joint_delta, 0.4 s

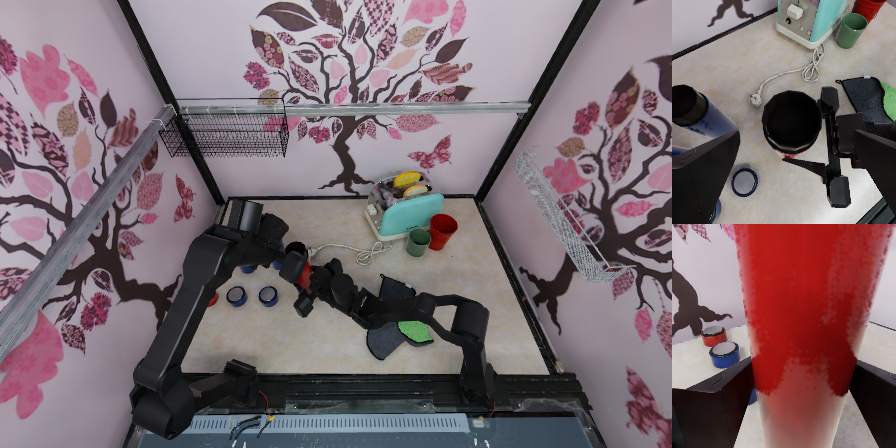R joints 61 114 57 45 8 1, 285 161 146, 59 78 -19, 80 -60 0, 59. L joints -18 70 86 -69 12 13, 265 180 310, 51 -38 -77, -58 -81 2, 85. Camera -113 51 881, 63 0 -77, -1 -100 -1

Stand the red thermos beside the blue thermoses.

R500500500500500500485 L496508510498498503501
